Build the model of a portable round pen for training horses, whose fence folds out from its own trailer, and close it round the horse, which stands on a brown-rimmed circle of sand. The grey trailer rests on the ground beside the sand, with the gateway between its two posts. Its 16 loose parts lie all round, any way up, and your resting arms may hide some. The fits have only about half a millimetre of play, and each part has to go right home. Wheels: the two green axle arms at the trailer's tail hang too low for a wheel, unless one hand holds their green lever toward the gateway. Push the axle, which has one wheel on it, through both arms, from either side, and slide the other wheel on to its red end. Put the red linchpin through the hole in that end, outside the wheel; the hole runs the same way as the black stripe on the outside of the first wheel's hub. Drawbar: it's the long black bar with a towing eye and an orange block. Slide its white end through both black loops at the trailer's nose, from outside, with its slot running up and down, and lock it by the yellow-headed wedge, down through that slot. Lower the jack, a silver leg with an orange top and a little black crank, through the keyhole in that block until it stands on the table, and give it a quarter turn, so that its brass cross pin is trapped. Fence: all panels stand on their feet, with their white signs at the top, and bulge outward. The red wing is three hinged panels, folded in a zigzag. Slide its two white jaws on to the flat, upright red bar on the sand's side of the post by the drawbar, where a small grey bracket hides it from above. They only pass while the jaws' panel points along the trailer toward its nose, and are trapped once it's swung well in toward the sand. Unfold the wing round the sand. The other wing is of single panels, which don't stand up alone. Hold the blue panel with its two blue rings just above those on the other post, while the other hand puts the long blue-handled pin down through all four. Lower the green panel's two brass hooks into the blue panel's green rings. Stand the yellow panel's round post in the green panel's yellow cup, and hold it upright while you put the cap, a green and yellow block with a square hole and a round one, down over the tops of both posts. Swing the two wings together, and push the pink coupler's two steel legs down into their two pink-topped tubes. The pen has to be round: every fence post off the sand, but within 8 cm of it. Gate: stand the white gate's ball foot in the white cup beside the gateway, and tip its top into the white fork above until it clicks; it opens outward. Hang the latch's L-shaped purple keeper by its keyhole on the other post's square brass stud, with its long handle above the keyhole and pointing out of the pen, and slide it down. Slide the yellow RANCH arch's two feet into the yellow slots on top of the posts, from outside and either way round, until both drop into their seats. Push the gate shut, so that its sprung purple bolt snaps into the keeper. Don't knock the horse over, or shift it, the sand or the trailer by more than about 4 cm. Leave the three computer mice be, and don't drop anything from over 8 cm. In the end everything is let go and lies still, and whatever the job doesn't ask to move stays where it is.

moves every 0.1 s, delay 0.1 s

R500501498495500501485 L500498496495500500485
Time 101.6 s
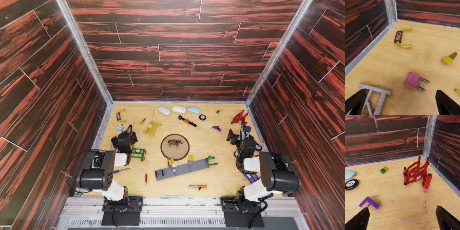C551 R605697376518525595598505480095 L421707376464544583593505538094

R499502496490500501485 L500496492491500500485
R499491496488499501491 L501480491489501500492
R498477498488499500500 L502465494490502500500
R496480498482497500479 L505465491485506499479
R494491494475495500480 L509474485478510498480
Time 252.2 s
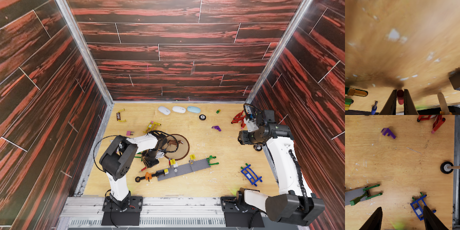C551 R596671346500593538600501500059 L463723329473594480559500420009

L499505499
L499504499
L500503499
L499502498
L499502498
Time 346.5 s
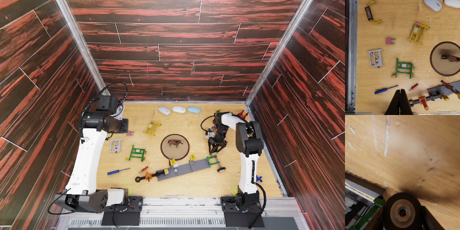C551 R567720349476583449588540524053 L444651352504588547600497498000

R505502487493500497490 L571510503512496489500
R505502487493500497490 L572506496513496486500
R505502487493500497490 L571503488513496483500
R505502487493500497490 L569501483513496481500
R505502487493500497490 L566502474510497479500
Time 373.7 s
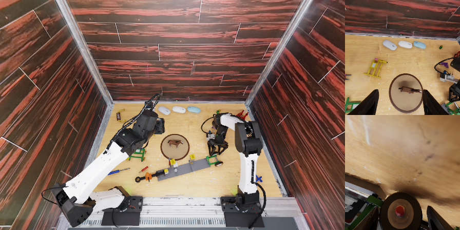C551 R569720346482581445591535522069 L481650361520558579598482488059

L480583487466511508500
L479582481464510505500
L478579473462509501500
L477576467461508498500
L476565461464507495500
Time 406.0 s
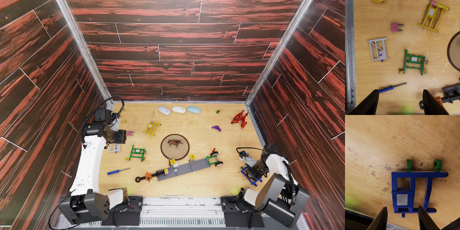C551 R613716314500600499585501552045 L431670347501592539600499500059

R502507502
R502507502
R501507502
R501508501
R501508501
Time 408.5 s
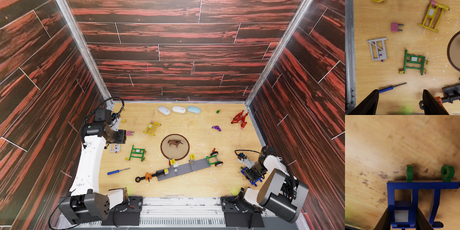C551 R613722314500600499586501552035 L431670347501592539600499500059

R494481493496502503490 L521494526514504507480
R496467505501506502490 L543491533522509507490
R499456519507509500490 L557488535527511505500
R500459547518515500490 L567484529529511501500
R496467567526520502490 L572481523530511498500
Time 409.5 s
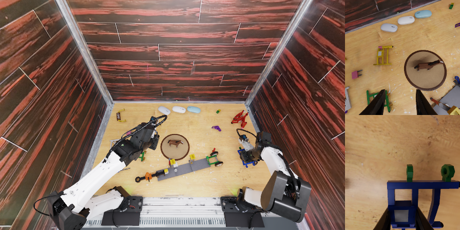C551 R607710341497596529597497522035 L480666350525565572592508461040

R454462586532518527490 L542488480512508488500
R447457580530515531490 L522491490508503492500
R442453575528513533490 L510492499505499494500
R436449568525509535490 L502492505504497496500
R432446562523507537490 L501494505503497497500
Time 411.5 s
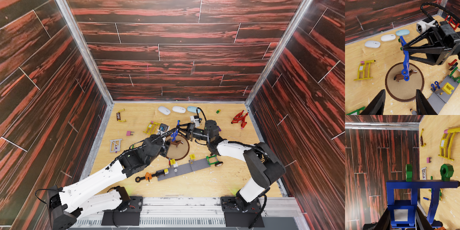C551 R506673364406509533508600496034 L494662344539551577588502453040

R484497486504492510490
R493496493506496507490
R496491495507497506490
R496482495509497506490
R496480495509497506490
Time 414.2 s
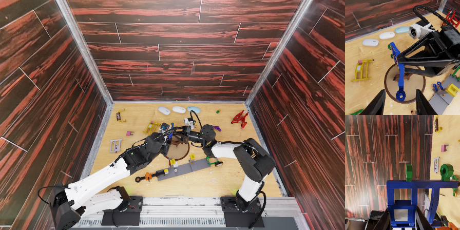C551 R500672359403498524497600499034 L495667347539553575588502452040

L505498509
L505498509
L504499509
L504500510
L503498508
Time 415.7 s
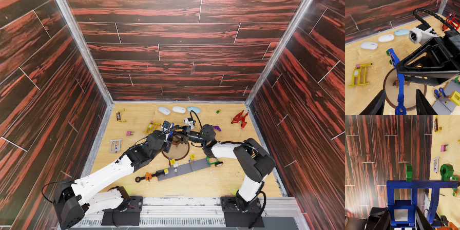C551 R500672359403498524498600499034 L497668351541551576588502452040

hold
L500499500499499500469
L500500500499499500469
L500499499499500500475
L500500500499500500491
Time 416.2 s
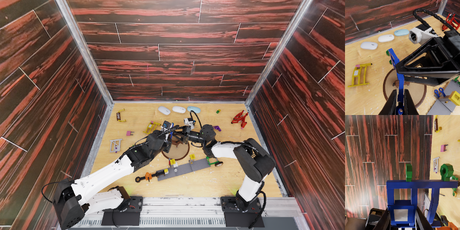C551 R500672359403498524498600499034 L497668351541551576587502452008

L500500500500499501493
L500500500500499501493
L500500500500499501493
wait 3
L498499501
L498499501
hold
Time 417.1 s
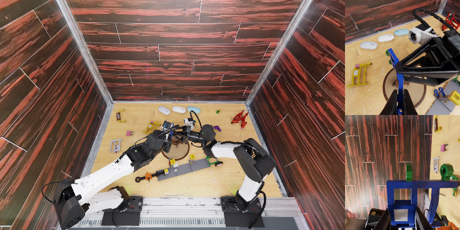C551 R500672359403498524498600498034 L497668351541552575587502452007

L498500501
hold
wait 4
R500499500500500500514
R500499499500499500509
R508502499499500499506
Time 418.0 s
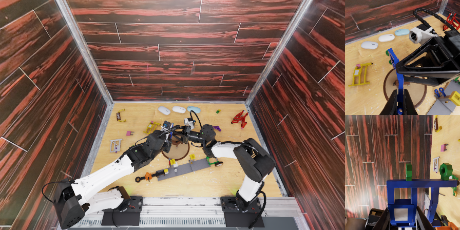C551 R500672359403498524498600498040 L496668352539552576588503453007

R516505500497501498500 L504498498499503498493
R521514505491505493500 L506498497499503497493
R525524509484508488500 L506498497499504497493
R518533514476513479500 L505497498499503497493
R512540517471517473500 L504498498500503498493
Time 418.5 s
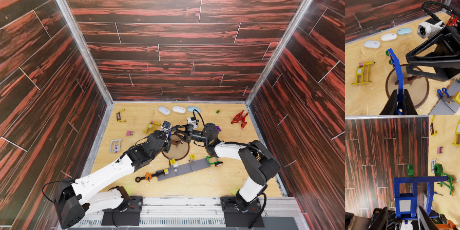C551 R505672360404504527502600494043 L496668352538553576588504454007

R511537514470520467500 L503497499
R516533508472521463500 L501497500
R527530491473519458500 L502494501502501499493
R538528480474517455500 L504492502504502499493
R553523467476515453500 L519490499511512501493
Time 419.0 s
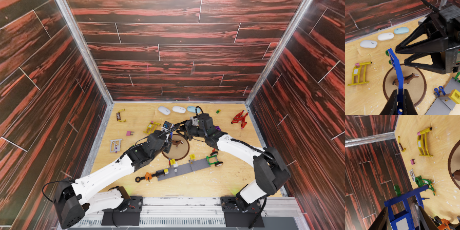C551 R507674365419543540530589466043 L497669351540553575587502451007

R564518456477513451500 L533489495517522503493
R575511446480511451500 L549494483525534507493
R581503441482508451500 L560502472531542510494
R582496440485506455500 L562508461534544512493
R580491442487504458500 L558509456536544511493
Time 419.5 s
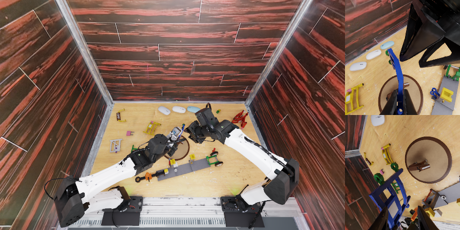C551 R523668352453580537561560448043 L510668346560540569567520429007

R564490455491503468500 L543512459529535508494
R547489467494502477500 L530516465521527506494
R533498479495502484500 L517510478513516503494
R523504486496502489500 L510505488508509501494
R517508490496502491500 L505501494505504499494
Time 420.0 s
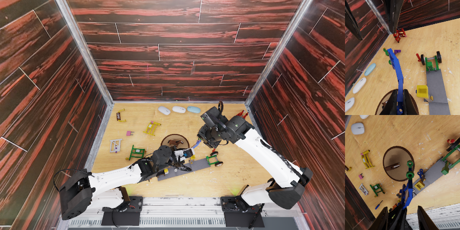C551 R537659340475591534573541446043 L523674333579532552535546418007

R514508493497502493500 L504502495503503500494
R512507494497502494500 L503505495
R511507495497502494500 L502507495
R510506495498502495500 L502507496
R507505497498501497500 L501506497
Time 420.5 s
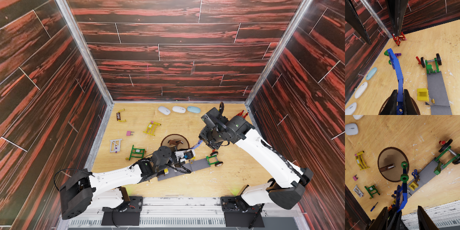C551 R540660339479592532575536445043 L524673333581530551533549419007

R504503498 L501502499
R502503499
R501503499
R500502500
hold
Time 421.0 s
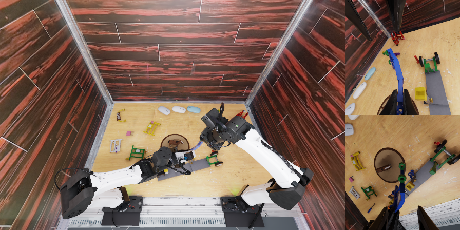C551 R541661338482593531576534444043 L524675332581530550532549419007

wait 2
R498502503
R498504504501501501500
R497506505
R497507506
R496505507
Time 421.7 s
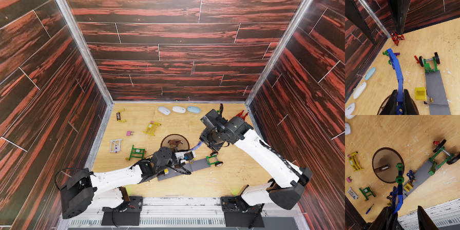C551 R541663338482594530576532443043 L524675332581530550532549419007

R496505507502500502500
R496504507502500502500
R497505507502500502500
R496505507
R496506507
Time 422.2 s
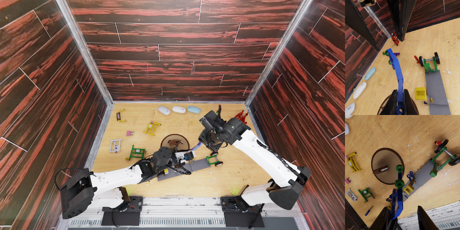C551 R541666339482594530576532443043 L524675332581530550532549419007

R496505507
R496505507
R496505508
R495504507
R495505507
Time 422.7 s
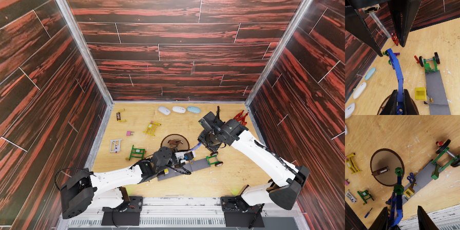C551 R541669340482594530575533443043 L524675332581530550532549419007

R496507506
R496506505
R497502505
R497499505
R497498504
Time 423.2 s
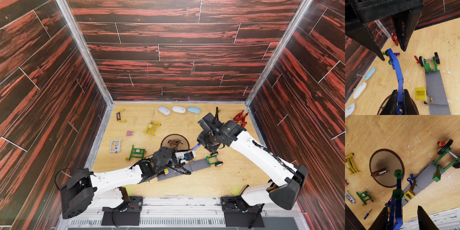C551 R540671341482594531575533443043 L524675332581530550532549419007

R497499504
R498499504
R498499503
R498499501
hold
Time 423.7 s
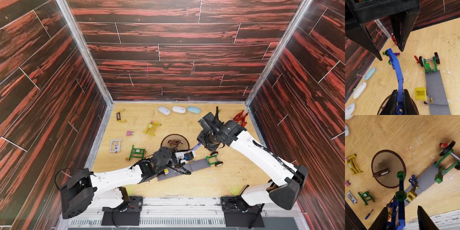C551 R540671342482593532575534444043 L524675332581530550532549419007

hold
R499500499499500500466
R498500499499500500466
R499500499499500500474
R499500499499500500491
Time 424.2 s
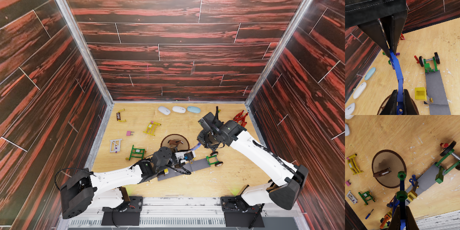C551 R540671342481593532575535444008 L524675332581530550532549419007

R499500499499500500493
R499500499499500500493
R499500499499500500493
hold
hold
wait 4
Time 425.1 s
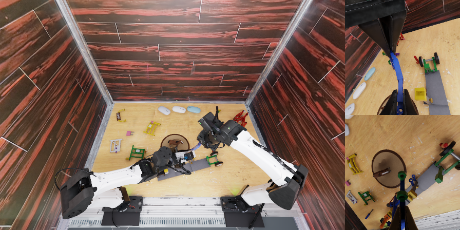C551 R540671342481593532575534444007 L524674332581530550532549419007

L499502500500499500520
L498504500500499501520
L490504498499499503515
L482505494499499504500
R503500499500500499493 L470508497500497508520
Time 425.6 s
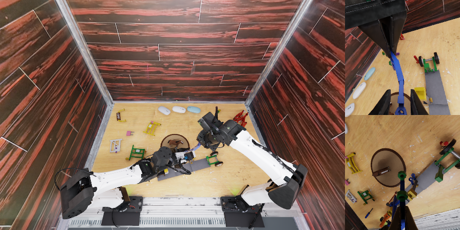C551 R539671341481593530575534443007 L524674332581531550531549418025

R504501497499500498493 L460513501502496512520
R507490495497500497493 L450532517501492521510
R509478493496500496493 L444548529500489528500
R507464496496498496494 L438558534497487533500
R506459497495496496494 L434559533496487534500
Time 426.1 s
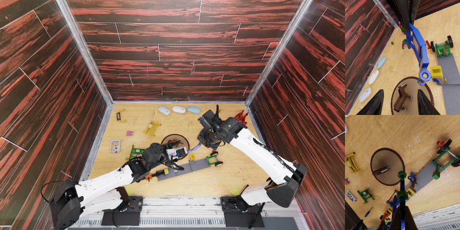C551 R540666341482594529576532443007 L509675339571538559532557425045

R507480507490492494494 L430558527493488534500
R507503515486489492493 L427555523491489533500
R511534523481487491494 L425550515488491532500
R510550528478486492494 L424546509486492530500
R513559527479487495494 L423542499483493528500
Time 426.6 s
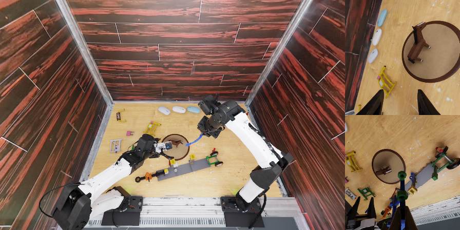C551 R541662350485598516580521444007 L481692353538564567524563426045

R513561527481487498494 L422541492481494527500
R514562522483489501494 L423540480478495525500
R515566519484491503494 L424539472475496523500
R513567513486493503494 L427536461471497520500
R510565508489495503494 L429533454469497517500
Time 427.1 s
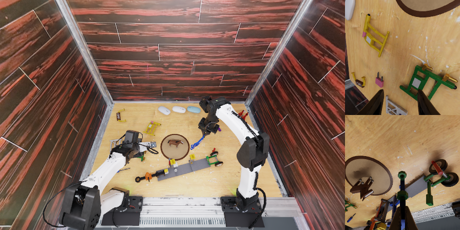C551 R548687361488599491585505448007 L450704353507584554518553417045

R501551498493497502494 L435530442466498513500
R494540490495498502494 L440527433464499509500
R492525485496498501494 L450523425464499503500
R492516482496498501494 L458518422464498498500
R493508484497498500494 L471513432470497495500
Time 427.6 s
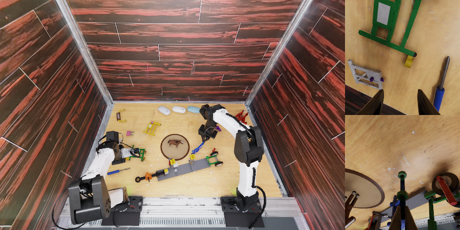C551 R550704361488597481586501449007 L421712337490597523523525406045

R496504488 L480509443476495493500
R499500492 L494506460484498494500
R501499492 L503505471488500495500
R501499492 L509505479491502496500
R501499492 L509504482492502496500
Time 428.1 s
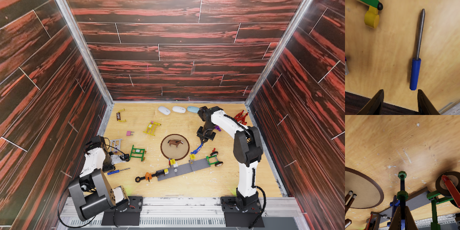C551 R548706359488597480587501450007 L412714325491599506531508405045

R501498493 L508504483492501496500
R500497495 L508504483492501496500
R500496496 L508504485493500497500
R500496497 L506503489495500498500
R500497498 L504503492497500498500
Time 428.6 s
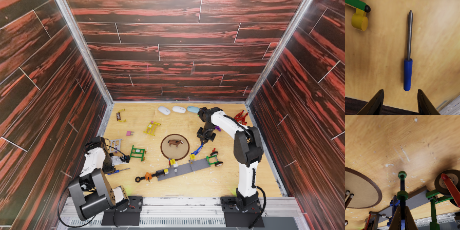C551 R548706358488597479587500450007 L413714322493600501529503404045

R501499498 L503503495
L502502497
L502502498
L501502498
L501502499
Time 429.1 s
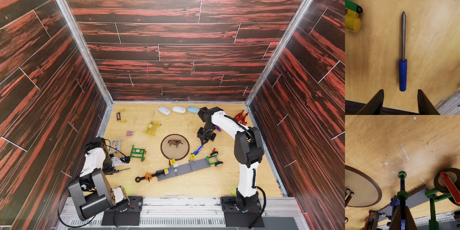C551 R548706357488597479587500450007 L414715321494600499529501404045

hold
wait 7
L499502502
L498504502
L498506501
L498507500
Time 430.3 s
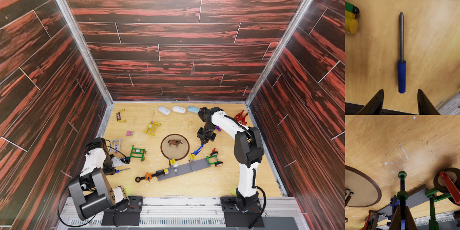C551 R548706357488597479587500450007 L414716321495600499529500404045

L497507501
L496507501
L496507501
L496507501
L497507501
